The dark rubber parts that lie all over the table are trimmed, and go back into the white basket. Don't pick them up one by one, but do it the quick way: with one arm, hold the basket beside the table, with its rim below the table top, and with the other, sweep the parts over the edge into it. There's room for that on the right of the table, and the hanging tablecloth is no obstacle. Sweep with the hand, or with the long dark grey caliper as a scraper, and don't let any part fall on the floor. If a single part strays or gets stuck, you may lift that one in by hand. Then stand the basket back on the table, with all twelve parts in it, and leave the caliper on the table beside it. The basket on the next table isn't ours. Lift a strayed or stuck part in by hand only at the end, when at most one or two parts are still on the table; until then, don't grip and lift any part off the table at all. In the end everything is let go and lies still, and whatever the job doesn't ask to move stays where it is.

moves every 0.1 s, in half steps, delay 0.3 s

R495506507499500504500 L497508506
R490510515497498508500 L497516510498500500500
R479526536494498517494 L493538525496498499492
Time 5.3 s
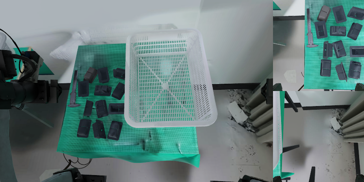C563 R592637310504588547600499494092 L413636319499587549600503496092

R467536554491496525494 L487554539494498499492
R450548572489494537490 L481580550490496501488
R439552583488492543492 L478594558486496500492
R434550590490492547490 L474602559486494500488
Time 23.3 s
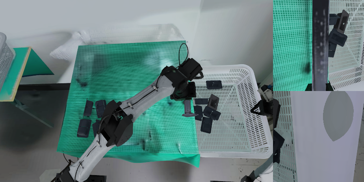C563 R623741333457589517590544497017 L537701338533594512594467492017

L507454505509500493490
L504480501
hold
L500512498
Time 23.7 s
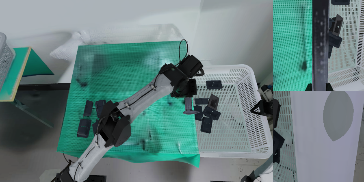C563 R623741333457589517590544497017 L538694339536592516593465490017

L500512498
L500512498
L500512498
L500512498
L500512500
L500512500
L500512500
L500510498
L482512496499500506490
L463514491501498510490
L416516479501498520490
L380492474505496525490
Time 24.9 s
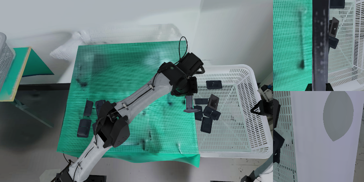C563 R623741333457589517590544497017 L538692339537591518593464490017

L354468479510494528490
L340462487514492530490
L331472484512492532490
L327486479510492534490
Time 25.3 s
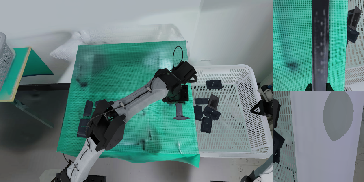C563 R623741333457589517590544497017 L525699333525596515597476491017

L327490477508492527490
L329490477509494521490
L330488476508494513490
L332490472507494509490
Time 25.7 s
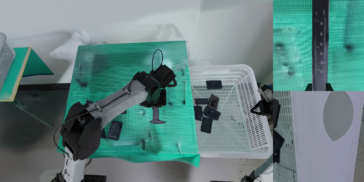C563 R623741333457589517590544497017 L499696329508598518600493495017

L333492468503494506490
L335496464501496504490
L337500464501498504490
L342502461500500502490
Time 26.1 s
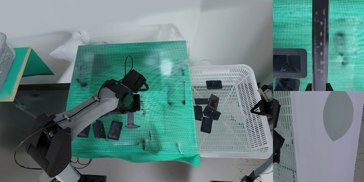C563 R623741333457589517590544497017 L471695325501598521600499501017

L346504458498502500490
L350504456498504500490
L352506456498506500490
L355506455498508498490
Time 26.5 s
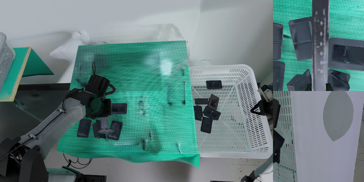C563 R623741333457589517590544497017 L442694320497597522600501508017

L365508454498510498490
L375508455496512497490
L412508464497514496490
L443508472497516496490
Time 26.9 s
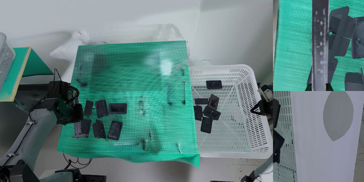C563 R623741333457589517590544497017 L413693315494597523599502516017

L480508485497516494490
L499506492499512494490
L508504497501508494490
L508502497501504494490
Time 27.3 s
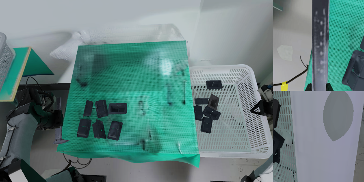C563 R623741333457589517590544497017 L396694310494597522599503515017

L506502497
L506502497
L504502497
L504502497
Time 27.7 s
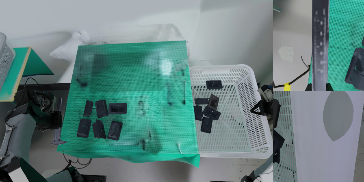C563 R623741333457589517590544497017 L396694310495597522599502511017

L503502496
L503502496
hold
hold
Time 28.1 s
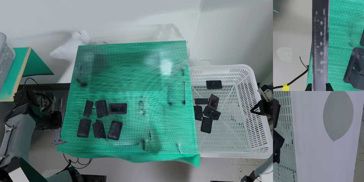C563 R623741333457589517590544497017 L397694310497597523599500511017

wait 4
L500514498
L502526498
L504552503500502500490
L505572505
L516578502496504499490
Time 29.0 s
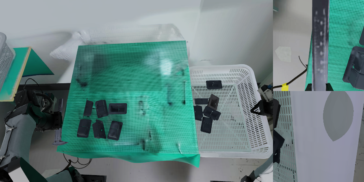C563 R623741333457589517590544497017 L397695309498598522599500511017

L524570499494504499490
L548542506496500499490
L569524511498494500490
L591510516500488500490
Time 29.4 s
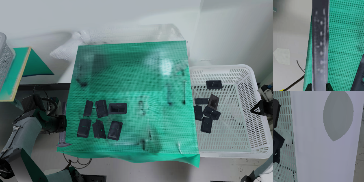C563 R623741333457589517590544497017 L398706309498597523600500510017

L598504519502480502490
L602498522503476504490
L602496526503472504490
L604496526504474503490
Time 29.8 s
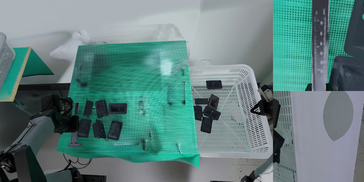C563 R623741333457589517590544497017 L411710310501598520600498505017

L609496533504474501490
L614494535504478499490
L618492536504480497490
L620490536506480497490
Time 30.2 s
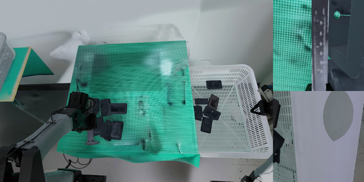C563 R623741333457589517590544497017 L429711312495598520599503510018

L624490539507482495490
L626490537507484495490
L626490537506488497490
L629490535506490497490
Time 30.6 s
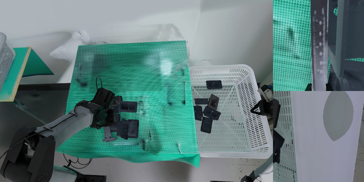C563 R623741333457589517590544497017 L447711316494598519599503514018

L628490537508492497490
L629490535509492495490
L629492535509494495490
L629492535507496493490
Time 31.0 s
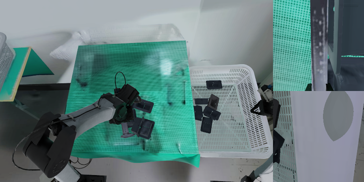C563 R623741333457589517590544497017 L466711320494598518599503516018

L631494533507498491490
L629494529508500485490
L628496525509502481490
L620496520507502479490
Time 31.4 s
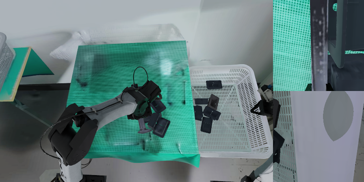C563 R623741333457589517590544497017 L485710324494598519599502516018

L621496518505504476490
L617496515505504474490
L617496515503506474490
L613496513503508474490
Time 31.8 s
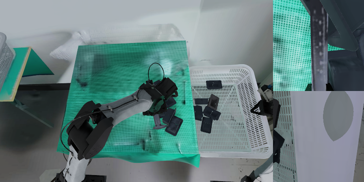C563 R623741333457589517590544497017 L502710328502597523599495514018

L614498511501508474490
L610500506501510476490
L610498504501510474490
L609498502501510474490
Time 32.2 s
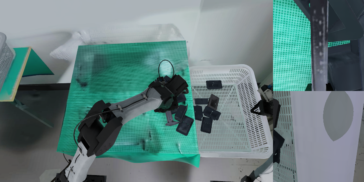C563 R623741333457589517590544497017 L516710332512596524598485512018

L609498502501512476490
L609498502501512476490
L607500500501514476490
L599502497499514478490
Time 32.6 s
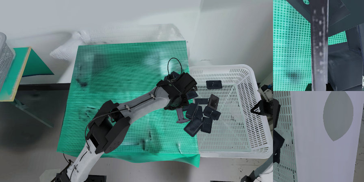C563 R623741333457589517590544497017 L529710334523594525596474508018

L595502496499514480490
L562484492500512486490
R494498501 L528468488501508494490
R494496501 L486434484501506504490
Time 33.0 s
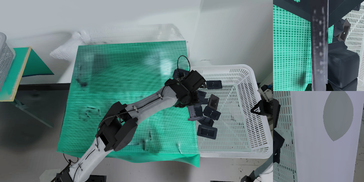C563 R623741333458589517590543498017 L542709337534591523593464503018

R494496501 L461398487505506509490
R496498501 L464382495509504505490
R497498504 L481378506515504496490
R497498504 L496406518517502492490
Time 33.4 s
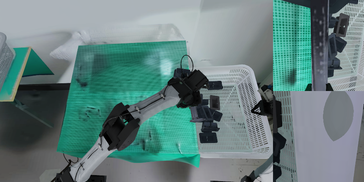C563 R624742332458589517590542498017 L542709333532593517594467502018

L500436518515500494490
L502456516513500496490
L504460515511500495490
L504460515511500495490
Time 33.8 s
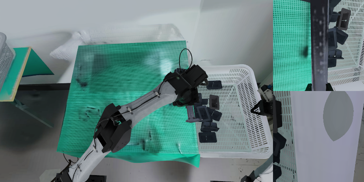C563 R623741333457589517590544498017 L538698331530594516595469499018

L504460515511498495490
L506462515511498495490
L505466511509498495490
L503478506504500497490
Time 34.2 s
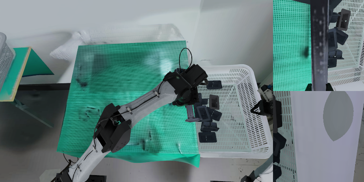C563 R623741333457589517590544498017 L537698331530594517595470499018

L502492502
hold
L500506498
L500506500
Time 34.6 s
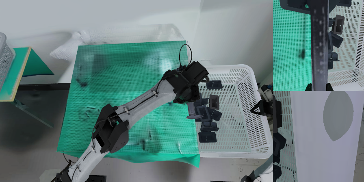C563 R623741333457589517590544498017 L538692333532592521595468498018

L500506500
L500508500
L500510498
L500510498
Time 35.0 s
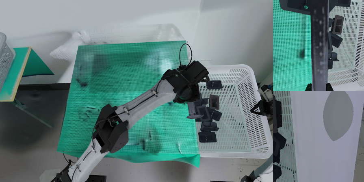C563 R623741333457589517590544498017 L538692333532592521595467498018

L500510498
L500508498
R501502506 L489512511
R500502514 L477514521498504502490
R502504531 L447520551496510501490
R500508544 L424526573494516501490
R493518552 L408534587494520501490
R488528549495500505490 L406538588494524501490
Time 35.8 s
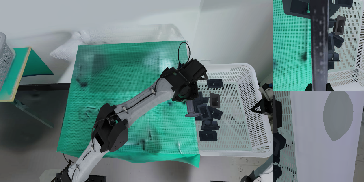C563 R624739335458589518590543498017 L536692336532592521595467497017

R486532532493500507490 L430560559492524503490
R487530522493500505490 L455582536490524503490
R490526511496500503490 L487594510492520501490
R491524505 L509596493492516499490
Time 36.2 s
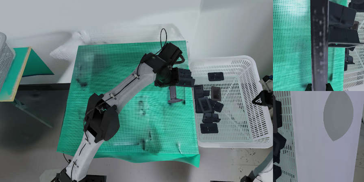C563 R626738344459589519591542499017 L519693354533592520594468494017

R490524499 L525584475490510499490
R490526497 L538574469488508498490
R488526496 L559560465486504496490
R488526496 L578548462487504492490
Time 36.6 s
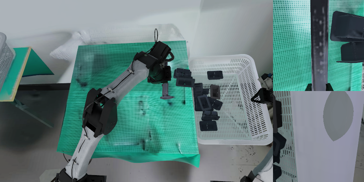C563 R626738347459589519591542498017 L515701360535592519593467488017

R490522497 L589532465489500489490
R494514499 L589520465489498489490
R498504502 L585518467488496486490
R502498502 L583524467488496484490
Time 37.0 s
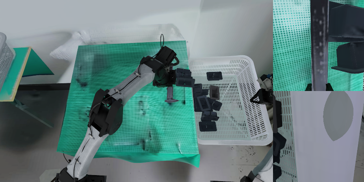C563 R625740346458589518590543497017 L523707358538591516592464485017

R504496503 L582532462485496480490
R502496502 L586534461483496476490
L586534457482496471490
L585534453480496469490
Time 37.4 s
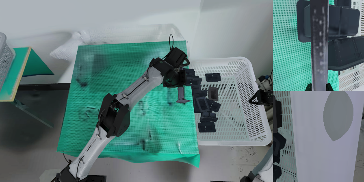C563 R624742346457589517590544498017 L535705356545588517589457486017

L556534445478498481490
L524528443476498495490
L483488447486500512490
L458446450495500524490
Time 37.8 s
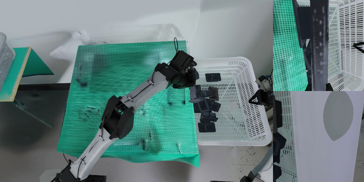C563 R624742346457589517590544497017 L547705355558579518581443488017

L442414450502502531490
L443394460512506532490
L459410472515506524490
L478428487518506516490
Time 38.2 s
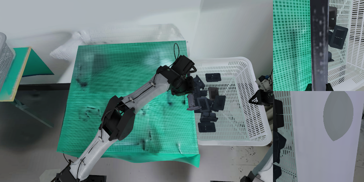C563 R624742346458589517590543497017 L542707347549586509587451496017

L493454493513504508490
L501468494510504503490
L507472493508504499490
L509472491506504499490
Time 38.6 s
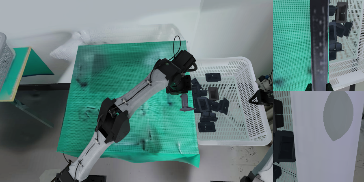C563 R624742346457589517590544497017 L534697343536593511593464493017

L509472491504502497490
L511472491504502497490
L511474491
L507482495
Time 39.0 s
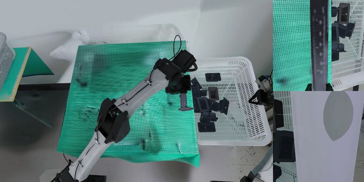C563 R624742346457589517590544497017 L533696343535593512594466492017

L502490498
hold
hold
L498506502
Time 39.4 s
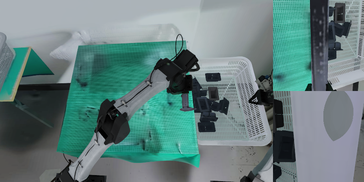C563 R624742346457589517590544497017 L534693341536592513593465490017

L500504502
L500504500
L500504502
L498506502
L498506502
L498506500
L500506500
R505498495 L480506497499500504490
R510498489 L462508497501500508490
R521496477 L414512491502500518490
R531494462500500498490 L378506492505500525490
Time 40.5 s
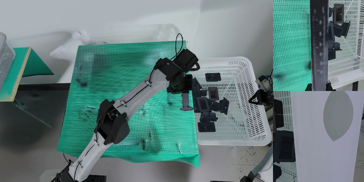C563 R624742346457589517590544497017 L534692342536592514593465490017

R543486447499502496490 L343502495506498531490
R549478436497502494490 L331500500510498534490
R540450441499500492490 L325504497510500534490
R533428448499498492490 L325508493507502535490
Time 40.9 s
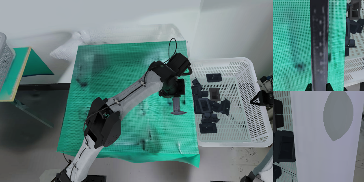C563 R627742344457588517590544498017 L521695338527595513596474491017

R519402460499496492490 L326510491506502531490
R510390469499496494490 L326510491505502527490
R503382474499498494490 L326510489503502521490
R503380478497498494490 L326510487502504514490
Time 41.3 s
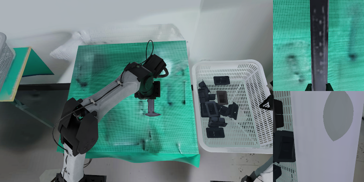C563 R633735336459589518590543497017 L494693337511598517599490493017

R506374487499500494490 L329512483499504510490
R511366495501500494490 L331514480497506508490
R502364502505502495490 L346528478497506506490
R489366505504502499490 L358542475496508503490
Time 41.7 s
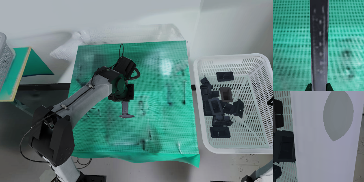C563 R632716333457589516590544498017 L465693336503598520600498497017

R459384509504502501490 L376562474492510501490
R431400515503502504490 L388576475492512501490
R396428523 L415580475492512499490
R368446525499502506490 L435578473490512499490
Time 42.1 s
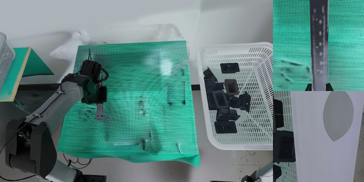C563 R631695333456588516589545498017 L437695335499598522600501501017

R348468522497504508490 L467570475490512497490
R340484517493508509490 L487568476488510496490
R341496515491510507490 L501562474486508496490
R343500514489514507490 L503554474486506496490
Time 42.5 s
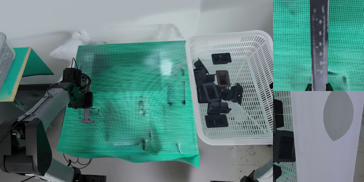C563 R615683338456588519590544503017 L422703335498597524600502500017

R345502514489516507490 L503542476488504496514
R347504514491516505490 L503538476489502494505
R353506515492516503490 L503536476489502494522
R357506515494516501490 L503536476488502496516
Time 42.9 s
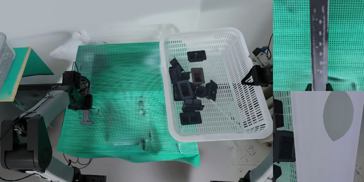C563 R588682342454587517589545505017 L421708334498597523600503497018

R369508513494516501490 L501532474488502496509
R379508514496518499490 L501528474488502496500
R397510515498516498490 L501498474488502496500
R409516516501516496490 L502472472490500497500
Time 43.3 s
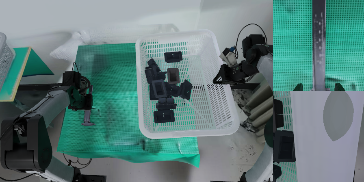C563 R562684345454587514588546504017 L421708334499597523600502497041

R435528516499514496490 L500428472
R455540516499514496490 L500384484506500497500
R480546515499514494490 L500362488512500498500
R494552515499512494490 L498364482512500498500
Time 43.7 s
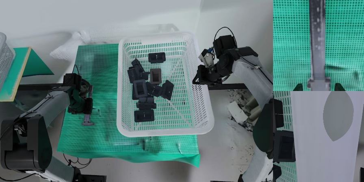C563 R542685346454587515589546502017 L421708328499599514600501496041

R504550515499510492490 L498398484508500497500
R504544515499508492490 L499426490506502497500
R504534515501506494490 L500462498
R502528514503506494490 L502480502
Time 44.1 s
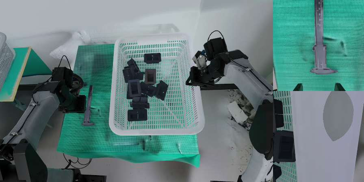C563 R537688347454587515589547500017 L421688323499599516600501497041

R502528514503506494490 L501488504
R502528514501506494490 L502488502
R502526514501506494490 L502490502
R505524511501506494490 L502490502
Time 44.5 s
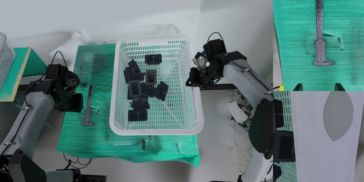C563 R538689347455588515589546499017 L421682322499598517600501496041

R507520505499504494490 L501492504
R508516501497504494490 L502494502
R510516501497504494490 L500496500
R510514501497504494490
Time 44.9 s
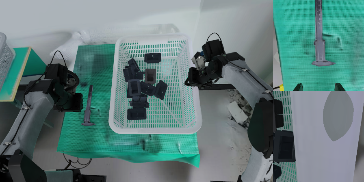C563 R537691348454587517589546499017 L421681322500598518600501496041

R510514501497504494490
R510514501499502494490
R510512501499502494490
R510512499499502494490
R510512499499502494490
R510512499499502494490
R508510499499502494490
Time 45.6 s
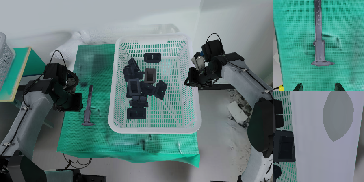C563 R537691349454587517588547498017 L421681322501598518600500496041

R508510499499502494490
R508510499499502494490
R508510499499502494490
R508510499499502496490
R506508499
R506508499
R506508499
R506508499
R506508499
R506508499
R506508499
R504508499
R504508499
R504506499
R504506499
R504506499499502496514
R504506499499502496514
R502506498498500498540
R494494501502496502535
R490492499501494504521
R490492499501494504506
R490492499501494504500
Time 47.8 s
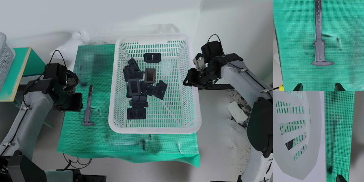C563 R538693349459589518590543494053 L421681322501598518600500496041

R490492499501494504500
R490492499501494504500
R490492499501494504500
R492488499501494504500
